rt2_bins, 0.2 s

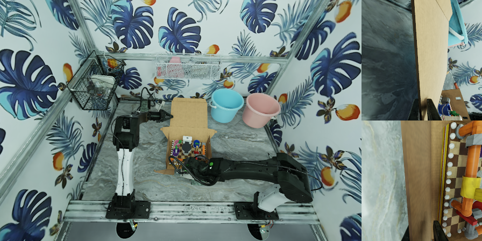R 164 -5 70, 36 20 -91, 93 -5 36, 24. L 533 128 97, 24 -92 -32, -37 -39 84, 11. Camera -135 84 854, 64 -2 -76, 0 -100 3

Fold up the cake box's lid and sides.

0 134 128 131 128 139 129 192 119 129 137 134 112 124 233
